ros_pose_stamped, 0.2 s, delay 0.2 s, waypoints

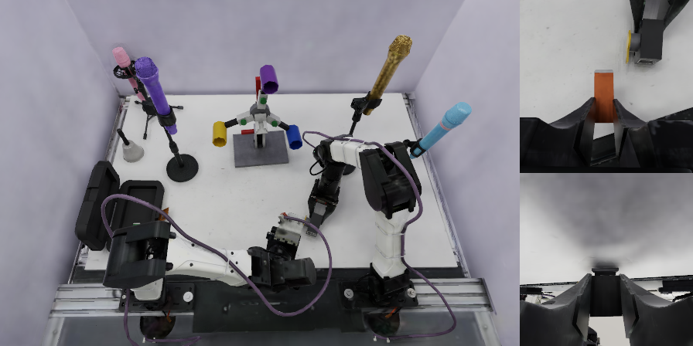R 231 -159 20, -40 17 -90, -38 -92 -1, 32. L 127 -49 94, 81 -27 -53, -30 -95 1, 21. Camera -157 12 948, 51 1 -86, -1 -100 -1
right_pose: {position: {x: 0.2310, y: -0.1590, z: 0.0203}, orientation: {x: -0.957, y: 0.190, z: 0.216, w: 0.046}}
right_gripper: {position: 0.0320}
left_pose: {position: {x: 0.1271, y: -0.0494, z: 0.0941}, orientation: {x: 0.864, y: -0.131, z: 0.480, w: 0.081}}
left_gripper: {position: 0.0215}

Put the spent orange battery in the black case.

right_pose: {position: {x: 0.2301, y: -0.1587, z: 0.0196}, orientation: {x: -0.957, y: 0.194, z: 0.212, w: 0.044}}
right_gripper: {position: 0.0005}
left_pose: {position: {x: 0.1469, y: -0.0130, z: 0.0927}, orientation: {x: 0.864, y: -0.087, z: 0.495, w: 0.047}}
left_gripper: {position: 0.0000}
